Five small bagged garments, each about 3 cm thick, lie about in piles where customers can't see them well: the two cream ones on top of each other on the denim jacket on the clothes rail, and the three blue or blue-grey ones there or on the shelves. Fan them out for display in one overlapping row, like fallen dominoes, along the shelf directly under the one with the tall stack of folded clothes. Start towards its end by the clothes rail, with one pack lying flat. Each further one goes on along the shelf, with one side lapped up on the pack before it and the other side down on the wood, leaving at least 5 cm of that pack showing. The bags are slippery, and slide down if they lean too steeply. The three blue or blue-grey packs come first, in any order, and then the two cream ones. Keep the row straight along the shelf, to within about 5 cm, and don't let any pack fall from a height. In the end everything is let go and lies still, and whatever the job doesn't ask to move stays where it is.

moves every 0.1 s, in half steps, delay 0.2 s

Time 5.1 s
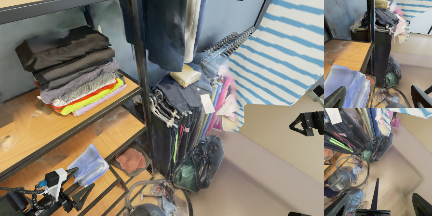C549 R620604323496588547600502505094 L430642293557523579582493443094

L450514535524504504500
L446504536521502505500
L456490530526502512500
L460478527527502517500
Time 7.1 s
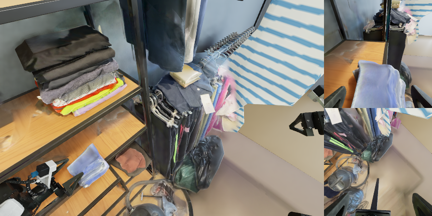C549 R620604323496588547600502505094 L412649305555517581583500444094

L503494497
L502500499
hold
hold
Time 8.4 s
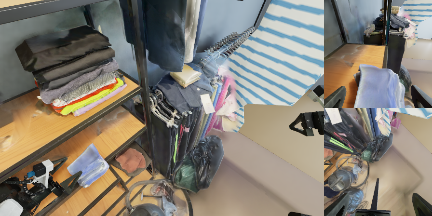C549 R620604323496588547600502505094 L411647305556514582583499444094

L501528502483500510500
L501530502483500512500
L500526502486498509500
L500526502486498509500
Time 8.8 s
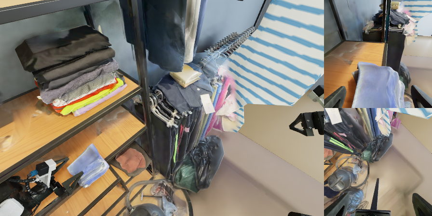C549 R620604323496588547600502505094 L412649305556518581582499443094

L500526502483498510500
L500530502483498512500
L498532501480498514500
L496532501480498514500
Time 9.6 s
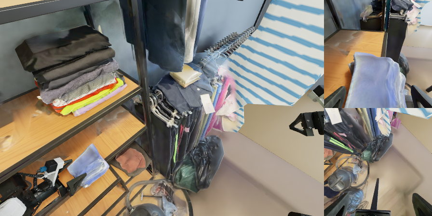C549 R620604323496588547600502505094 L413654305555531577582498443094

L491534502478496515500
L490534500476494515500
L488536497474494514500
L488534497476492513500
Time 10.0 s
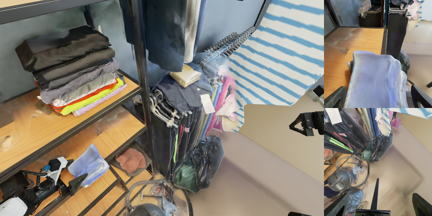C549 R620604323496588547600502505094 L414656306554536576581501442094

L488532497477492509500
L489530495478492507500
L487530495478492505500
L487530493480492505500
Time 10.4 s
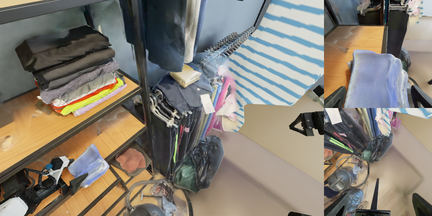C549 R620604323496588547600502505094 L414656306553539575581503441094

L489530493480492505500
L489528493480492505500
L500500500500500500500
hold
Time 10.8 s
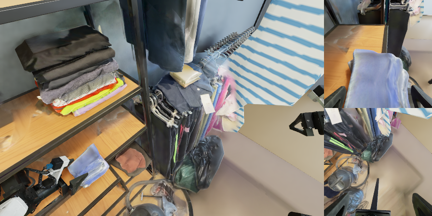C549 R620604323496588547600502505094 L414656307553539575581503441094

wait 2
L498502500
L496502499498498500500
L494500501497496497500
L492498500497494495500
L489498502498492493500
L487496501498490493500
L488502499495492497500
L488506499494492499500
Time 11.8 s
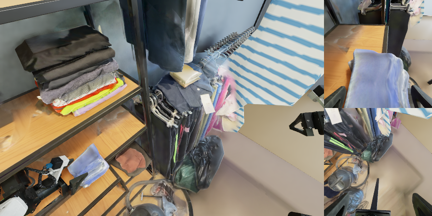C549 R620604323496588547600502505094 L413656307553539575582502442094

L488512497493492502500
L489518495489490503500
L489520495488490505500
L487524493486488507500
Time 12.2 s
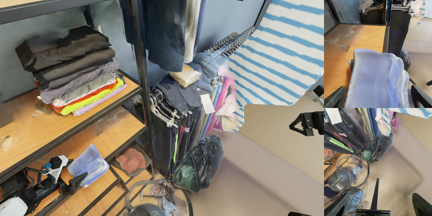C549 R620604323496588547600502505094 L413656307552539576582500443094

L488530491486488509500
L492526490488490507500
L496514493495496505500
L497504497499498506500
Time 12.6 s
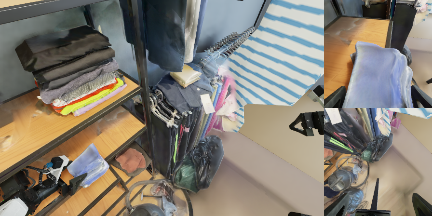C549 R620604323496588547600502505094 L411659306547545575585498448094

hold
hold
hold
L502496500505502503500
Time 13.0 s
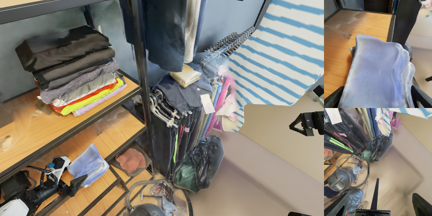C549 R620604323496588547600502505094 L411661305545549575586497450094

L502496500
L502496500
hold
L502496500
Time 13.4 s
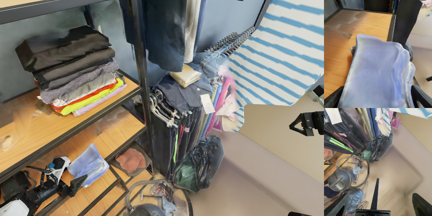C549 R620604323496588547600502505094 L411661305545549575586498450094

L502496500
hold
hold
hold
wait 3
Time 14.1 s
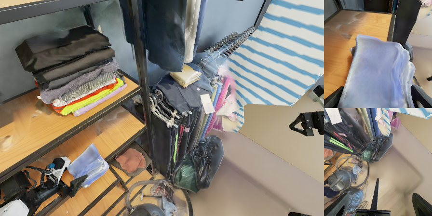C549 R620604323496588547600501505094 L411661305545549575586499449094

hold
hold
hold
L500500502500498500460
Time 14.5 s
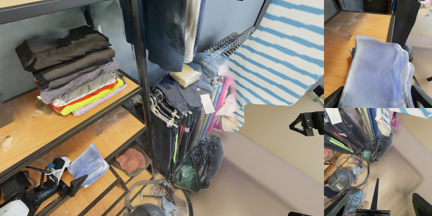C549 R620604323496588547600501505094 L411661305545548575586499449094

L500500502500498500460
L500502500498498500460
L500502500498498500460
L498502500499498498460
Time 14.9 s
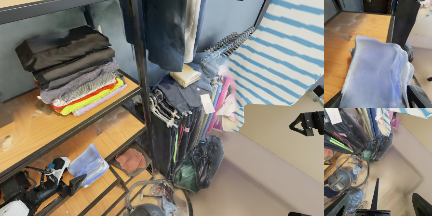C549 R620604323496588547600501505094 L411661305545548575586500449082

hold
hold
L500496502
L501490504502500499490
L507478512505500497490
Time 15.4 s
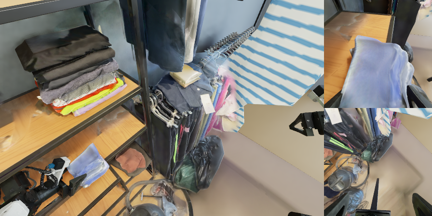C549 R620604323496588547600501505094 L411661305545548575586499449082

L514466520509502496490
L520458529511502497490
L522456536513502497490
L514464534511500498490
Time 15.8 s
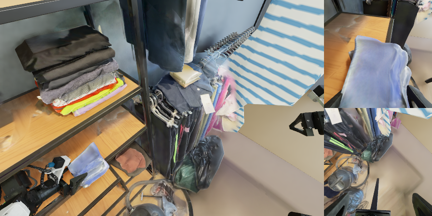C549 R620604323496588547600501505094 L413658306547546575586497449082

L505474530510496500490
L498480526508494502490
L493484519509494504490
L490484516509496506490
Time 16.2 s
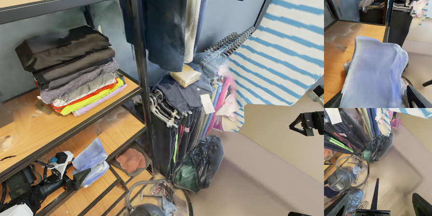C549 R620604323496588547600501505094 L417655309550542575584495446082

L488488514508496508490
L488488514508498508490
L488488514508498508490
L490488514508498508490
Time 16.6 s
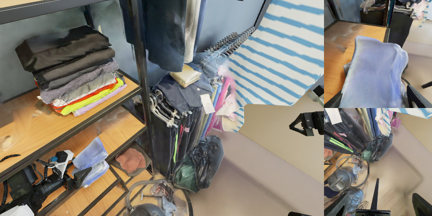C549 R620604323496588547600501505094 L418654310550542576585494448082

L491490512508498508490
L494492509505500505490
L497494505
L500496502
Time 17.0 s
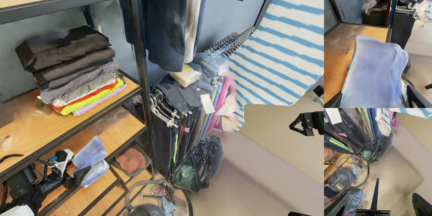C549 R620604323496588547600501505094 L417653311548541577585497448082

L500496502
hold
hold
L500496502
L500496502
L500496502
L498496501
L498496501
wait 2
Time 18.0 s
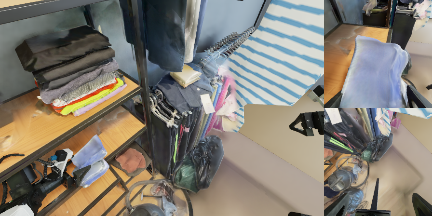C549 R620604323496588547600501505094 L417653311548541577585498448082

hold
hold
L508504502
L513506507502504499490
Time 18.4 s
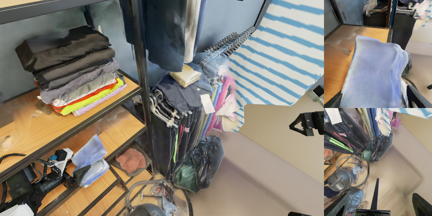C549 R620604323496588547600501505094 L416653312548541578585499448082

L527512515504506499490
L537518524505508497490
L558522524508508494490
L566522524511506490490
